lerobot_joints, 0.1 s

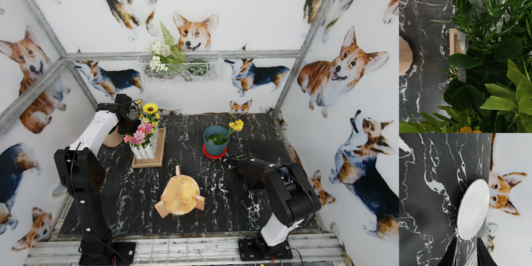R joints 17 98 50 -62 49 31, 236 -364 58, 2 -79 -61, -5 -62 79, 23. L joints -4 123 118 -65 -1 -5, 495 267 142, 35 -1 -94, 2 -100 2, 6. Camera -60 -50 794, 64 -1 -77, -2 -100 0
{"right_j1.pos": 16.6, "right_j2.pos": 98.3, "right_j3.pos": 50.4, "right_j4.pos": -62.3, "right_j5.pos": 48.5, "right_j6.pos": 30.8, "right_grip.pos": 25, "left_j1.pos": -4.1, "left_j2.pos": 123.4, "left_j3.pos": 118.4, "left_j4.pos": -64.7, "left_j5.pos": -0.9, "left_j6.pos": -5.4, "left_grip.pos": 6}

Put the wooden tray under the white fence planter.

{"right_j1.pos": 16.4, "right_j2.pos": 99.1, "right_j3.pos": 49.3, "right_j4.pos": -63.3, "right_j5.pos": 49.0, "right_j6.pos": 29.9, "right_grip.pos": 25, "left_j1.pos": -4.1, "left_j2.pos": 123.4, "left_j3.pos": 118.4, "left_j4.pos": -64.7, "left_j5.pos": -0.9, "left_j6.pos": -5.4, "left_grip.pos": 0}
